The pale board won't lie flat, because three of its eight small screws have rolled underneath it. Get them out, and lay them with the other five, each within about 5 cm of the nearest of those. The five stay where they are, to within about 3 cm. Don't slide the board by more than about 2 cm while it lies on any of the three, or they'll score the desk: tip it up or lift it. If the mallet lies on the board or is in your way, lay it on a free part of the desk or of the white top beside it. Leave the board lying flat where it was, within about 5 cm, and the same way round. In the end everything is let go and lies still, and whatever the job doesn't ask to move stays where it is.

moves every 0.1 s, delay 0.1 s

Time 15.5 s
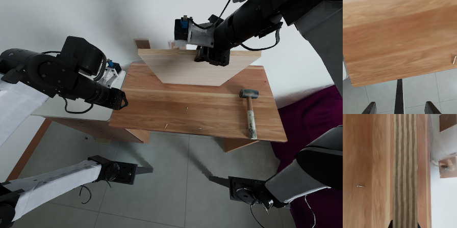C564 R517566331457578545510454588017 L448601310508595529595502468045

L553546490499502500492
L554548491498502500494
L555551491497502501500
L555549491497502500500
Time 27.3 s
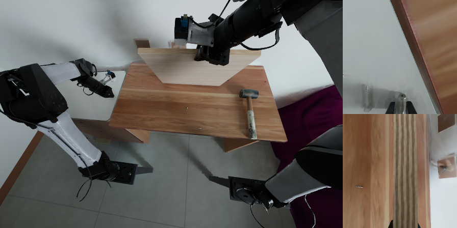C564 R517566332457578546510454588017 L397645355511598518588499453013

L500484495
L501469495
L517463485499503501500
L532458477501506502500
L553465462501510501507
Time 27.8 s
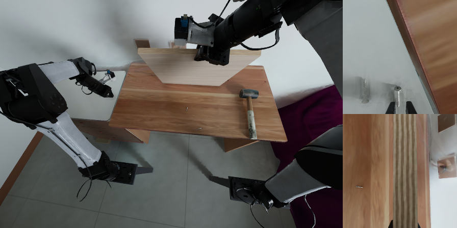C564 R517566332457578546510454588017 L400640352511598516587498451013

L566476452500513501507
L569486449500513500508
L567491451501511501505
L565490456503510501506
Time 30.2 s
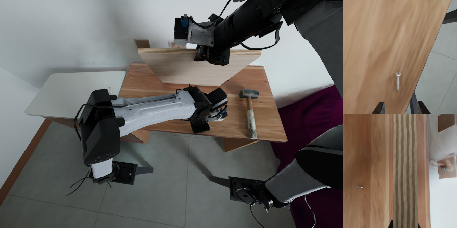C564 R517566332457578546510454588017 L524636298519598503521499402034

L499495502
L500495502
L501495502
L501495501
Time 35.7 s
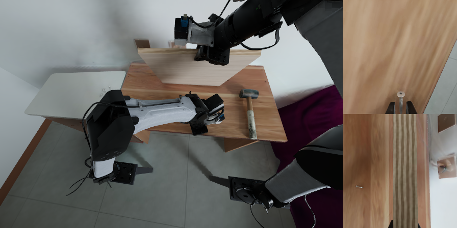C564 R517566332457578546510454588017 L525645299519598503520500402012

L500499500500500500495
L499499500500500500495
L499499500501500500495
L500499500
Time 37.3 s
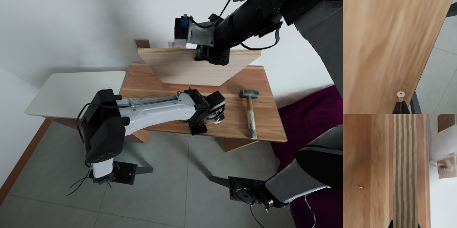C564 R517566332457578546510454588017 L522640297515599501520498402002

L506480506503500495500
L506481506503500495500
L504485505503500496500
L502493504
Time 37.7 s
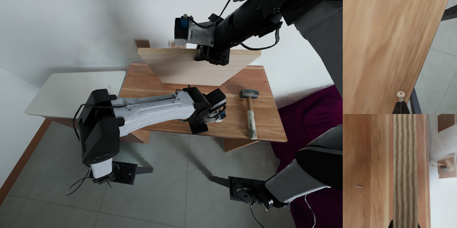C564 R517566332457578546510454588017 L523635298519598503520499402002

L500500502
L499503502
L499504501
L499503500
L499503500
L499503500
L499503500
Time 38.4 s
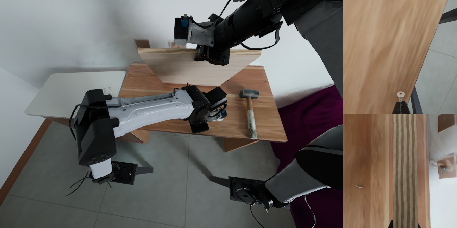C564 R517566332457578546510454588017 L523634298519598504519500402002

L500503499
L500503499
L499503500
L482503504499498501500
L466503508499497501500
L439502513499495501500
L424494519500494498500
L419490522502494496500
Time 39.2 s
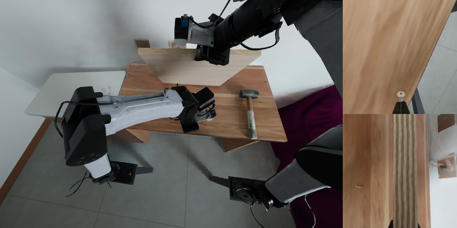C564 R517566332457578546510454588017 L506637301513599502525499403002

L421490522502495495500
L423495523501497495500
L423498524501498496500
L423499528500499497500
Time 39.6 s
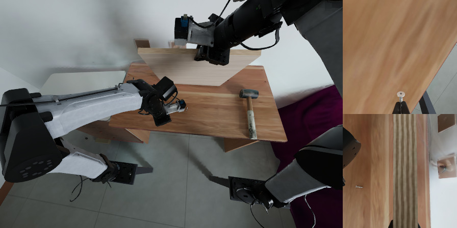C564 R517566332457578546510454588017 L477634310515599506536500407002

L425499531500500497500
L428499535500501497500
L429501536499502497500
L433501541499503497500
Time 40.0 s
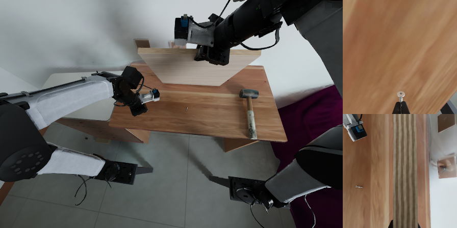C564 R517566332457578546510454588017 L450634323516598509545501411002

L438501548499503497500
L442501552499503497500
L444501553498503497500
L445502554498502497500
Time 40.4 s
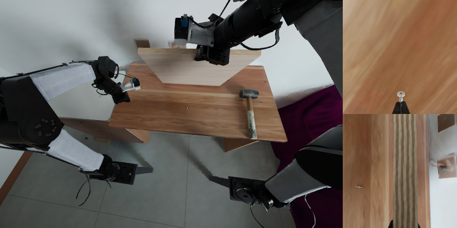C564 R517566332457578546510454588017 L426633343515598511549502413002

L445503553497501496500
L445504551496500496500
L446505550495500496500
L457512539495500495500
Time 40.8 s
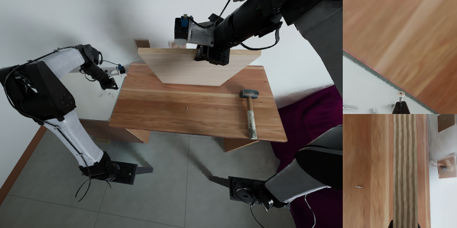C564 R517566332457578546510454588017 L404633366514598515552506415002

L467519526493500495500
L488529504492501494500
L501534494492501494500
L509531487493502494500
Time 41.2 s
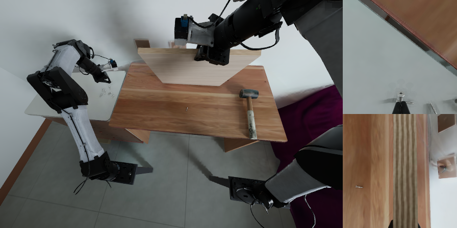C564 R517566332457578546510454588017 L393639374513598513553504415002

L510525492496501495500
L508518497498501495500
L508512499499501496500
L507507501500501496500
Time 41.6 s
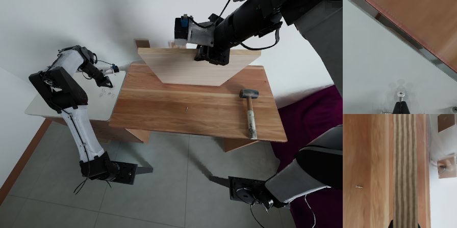C564 R517566332457578546510454588017 L393643372515598510553501415002

L507507500499501496500
L507507499499501496500
L508507499499500496500
L507507498499500496500
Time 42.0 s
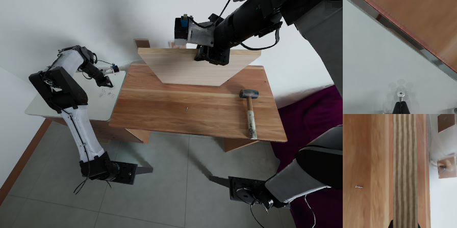C564 R517566332457578546510454588017 L394643372516598511553501415002

L505507498498500497500
L504507497
L502505498
hold
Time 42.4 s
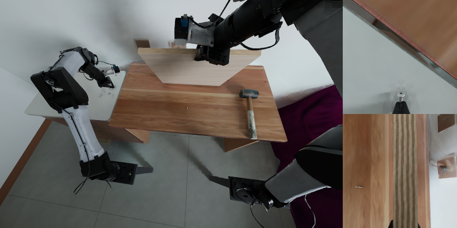C564 R517566332457578546510454588017 L395645372518598509552498415002

L501499499
hold
hold
hold
hold
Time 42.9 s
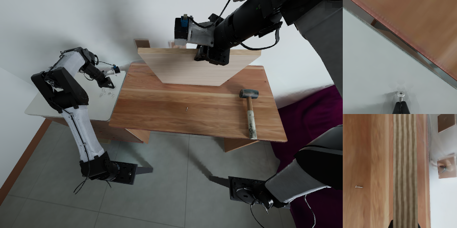C564 R517566332457578546510454588017 L395645372518598509552498415002

hold
L499499501
L499499502
L499499502
L499499502501500500514
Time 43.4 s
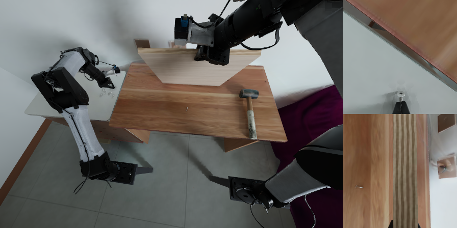C564 R517566332457578546510454588017 L395645372518598508552498415004

L499499501501500500511
L499500500501500500506
hold
hold
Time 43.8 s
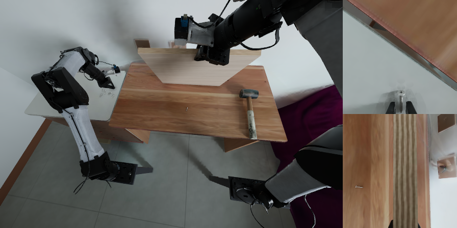C564 R517566332457578546510454588017 L395645372518598509552498415013

hold
L500498499
L500497499
L500482498
L501467498
L518462486502496499500
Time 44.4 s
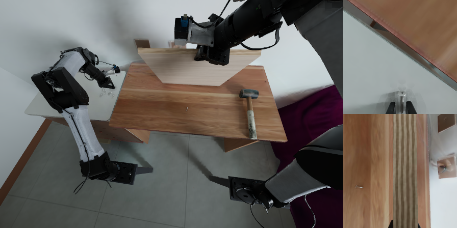C564 R517566332457578546510454588017 L395642372518598509552498415013

L535463475504493498500
L557475458504489496507
L566475465511486496507
L568479472516483496508
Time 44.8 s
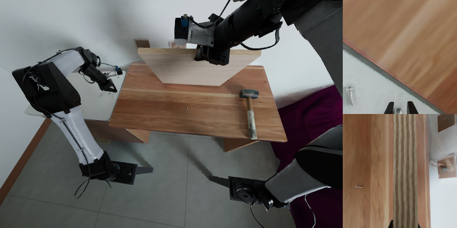C564 R517566332457578546510454588017 L411638356521598505557492418019

L566483475518480496500
L565486477518479495506
L565487477517478495500
L566486479517477494505
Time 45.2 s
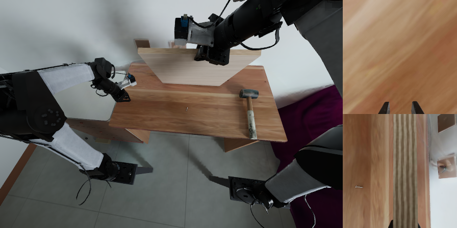C564 R517566332457578546510454588017 L435637339523596516567496426026

L566487480516476494500
L566487482516475494505
L567488484515474494500
L570488489515473494500
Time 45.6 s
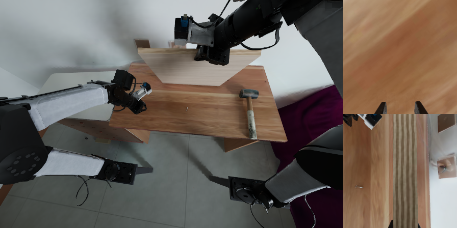C564 R517566332457578546510454588017 L459638325524593527576500435032

L571488493515472493500
L573487501515471492500
L574490507514471492500
L575491515513472493500
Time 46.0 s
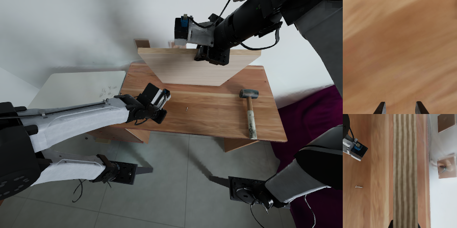C564 R517566332457578546510454588017 L485639317522590537584502446032

L577486521514473491500
L563483521514476491500
L548484519512479493500
L523487517510484496500
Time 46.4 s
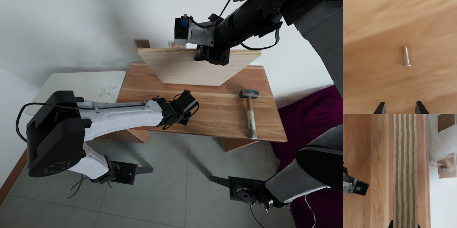C564 R517566332457578546510454588017 L508638318520586547592501460032

L508489516508488498500
L498490513507491499500
L498490512506493500500
L499491511506494500500
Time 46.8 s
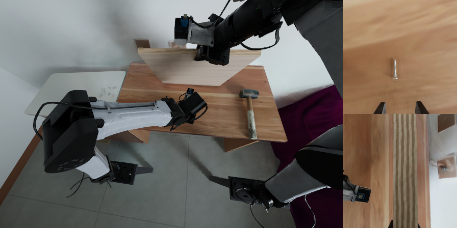C564 R517566332457578546510454588017 L510638320518585550594500466032

L499491511506495500500
L500492510505497500500
L501494507503498500500
L501496504
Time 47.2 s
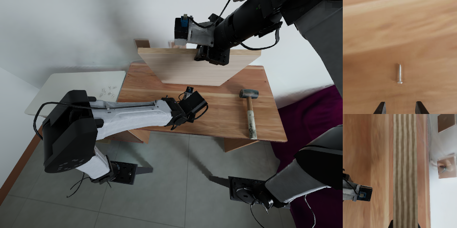C564 R517566332457578546510454588017 L510636322516583554595502470032

L501498502
hold
hold
hold
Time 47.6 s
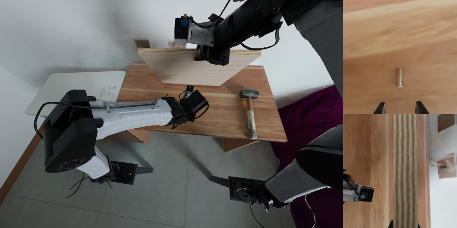C564 R517566332457578546510454588017 L510635323515582555595502470032

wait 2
L502508506
L504515512
L506521515
L507521518
L508514515501502497500
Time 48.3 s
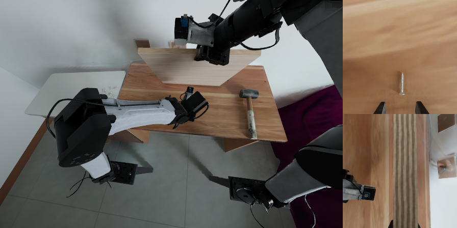C564 R517566332457578546510454588017 L510642326512583554596504472032

L509508511502503497500
L509504507502504497500
L508505505501503497500
L506505504500503498500
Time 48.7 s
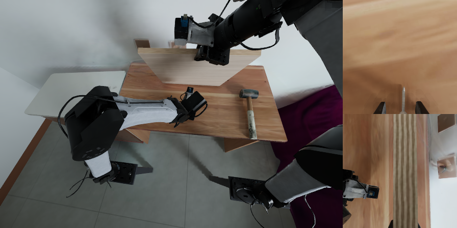C564 R517566332457578546510454588017 L512645328514582555596503471032

L504505502
L502505501
L502505500
L501505500
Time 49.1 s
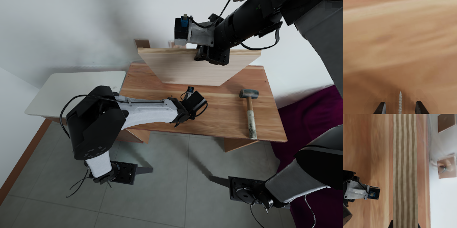C564 R517566332457578546510454588017 L512645329515582556596502471032

L501505500
L501505499
L500505498
L499505498
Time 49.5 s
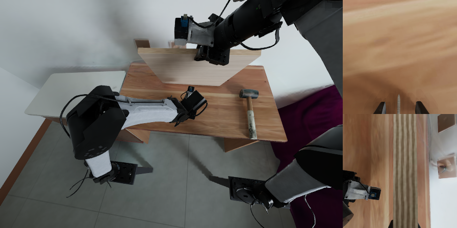C564 R517566332457578546510454588017 L513644330516581556595501470032

L499504498
L498505498
L498504498
L497504498
L498502499
L499500500
L499500500499500501495
L499500500499500501495
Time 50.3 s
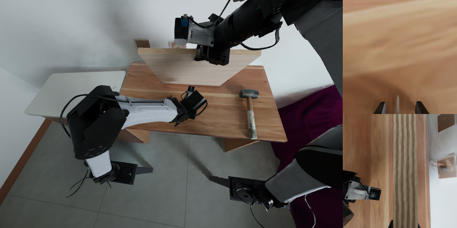C564 R517566332457578546510454588017 L513644330517581556595501469031

L499500500499500501495
L499500499499500501495
L499500499499500501495
L500500498500500500495
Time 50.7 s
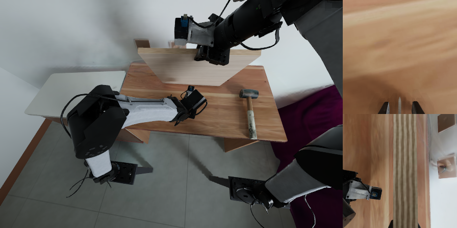C564 R517566332457578546510454588017 L512645330516582555595502470023

L501500498500500500495
L501500498500500500495
L500500498500500500495
L500500499500500500495
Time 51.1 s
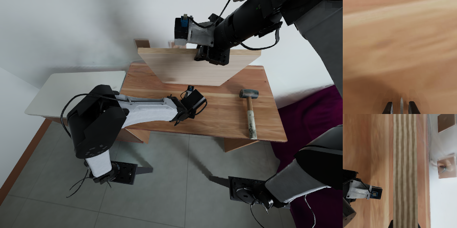C564 R517566332457578546510454588017 L512645330515582556595502470017

L501500499499500500495
L500500499499500500495
L501500499499500499495
L501500499500500499495
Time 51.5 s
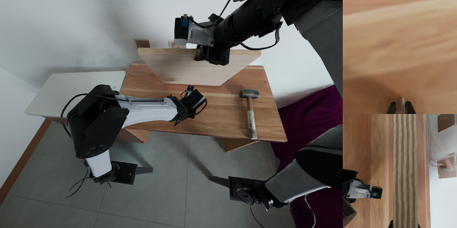C564 R517566332457578546510454588017 L512644331515582556595503470009

L501500499500501499495
L501500499500500499495
hold
hold
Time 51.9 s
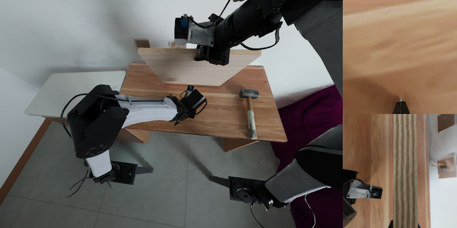C564 R517566332457578546510454588017 L512644331515582556595502470002

hold
L501500499500500500507
L499490493
L497481488
L496473484
L494465481
L494466490
L495469500504498498500
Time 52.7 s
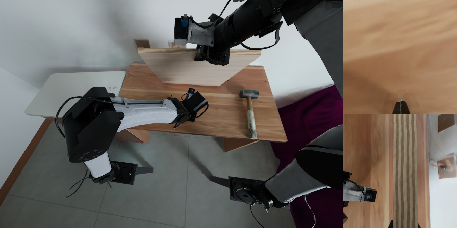C564 R517566332457578546510454588017 L512642324515585551594502467002

L496475505505497498500
L497478507505497498500
L498477508506497498500
L498477508506497497500
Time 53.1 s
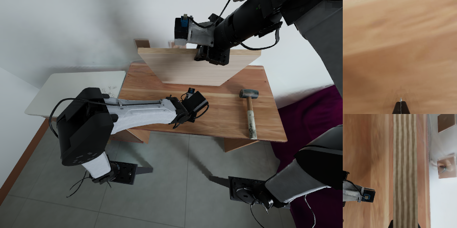C564 R517566332457578546510454588017 L511641323515585550595502468002

L499478508506498497500
L499483508505498498500
L499492506504498500500
L499499503
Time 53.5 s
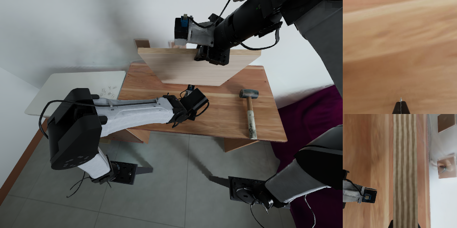C564 R517566332457578546510454588017 L511636324517583554595501469002

L500500502
L500501502
L501501501
L502501500
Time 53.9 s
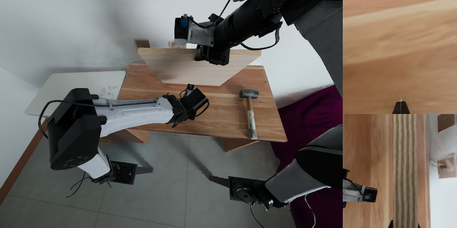C564 R517566332457578546510454588017 L511635325515582555595502470002

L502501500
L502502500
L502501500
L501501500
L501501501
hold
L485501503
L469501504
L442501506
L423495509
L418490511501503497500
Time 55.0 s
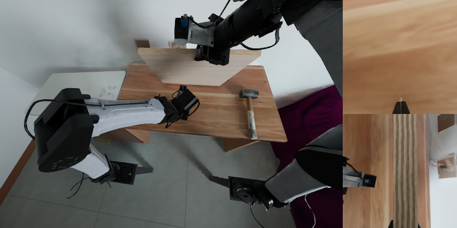C564 R517566332457578546510454588017 L490637327511583554597504475001

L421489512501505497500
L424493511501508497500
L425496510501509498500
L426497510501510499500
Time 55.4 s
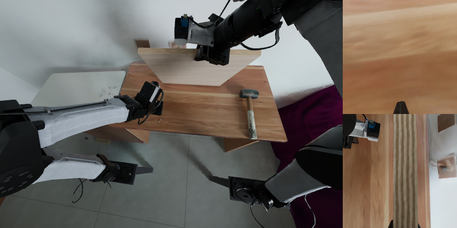C564 R517566332457578546510454588017 L464635332511583555598502479000

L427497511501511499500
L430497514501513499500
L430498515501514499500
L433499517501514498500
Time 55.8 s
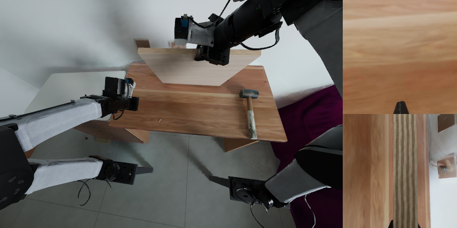C564 R517566332457578546510454588017 L434635337509583555598501482000

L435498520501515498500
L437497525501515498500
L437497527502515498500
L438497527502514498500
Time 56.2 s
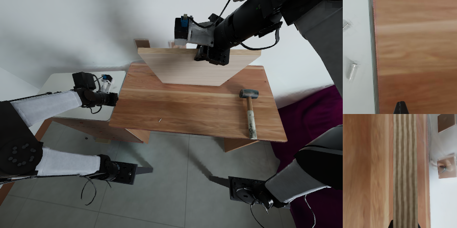C564 R517566332457578546510454588017 L407634346510583555598501481000

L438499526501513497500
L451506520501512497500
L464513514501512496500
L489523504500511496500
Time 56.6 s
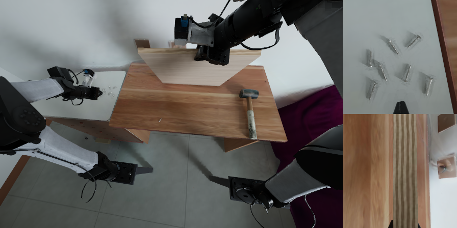C564 R517566332457578546510454588017 L382636354510583555598502478000

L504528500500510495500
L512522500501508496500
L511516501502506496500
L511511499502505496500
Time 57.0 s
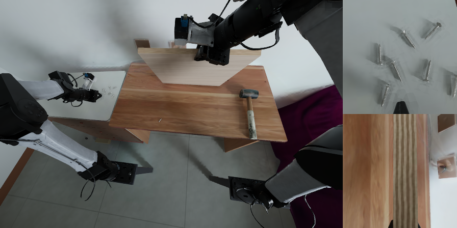C564 R517566332457578546510454588017 L381642355513583554597501475000

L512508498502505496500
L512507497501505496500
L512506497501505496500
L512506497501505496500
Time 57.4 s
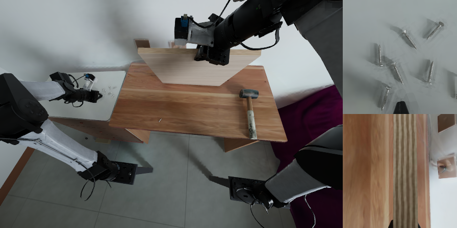C564 R517566332457578546510454588017 L381643355513583554597501474000

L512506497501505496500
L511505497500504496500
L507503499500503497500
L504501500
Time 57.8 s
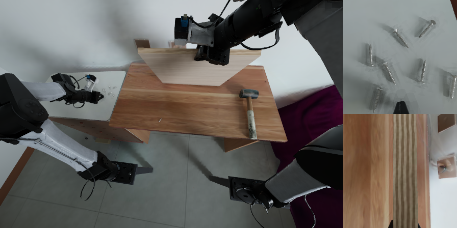C564 R517566332457578546510454588017 L383644355517582554596499471000

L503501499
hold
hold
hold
